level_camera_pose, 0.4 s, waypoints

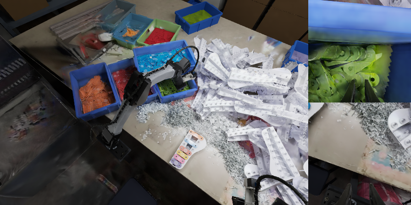R 329 677 -53, 10 92 38, 96 0 -27, 29. L 182 774 563, 37 92 13, 35 -1 -94, 17. Camera 823, 0 87 50, 100 0 0
R582669237510592538596500473029 L546694391537592513535499406017

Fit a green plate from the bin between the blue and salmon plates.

R582669237510592538596500473028 L545698390534593511535498406016
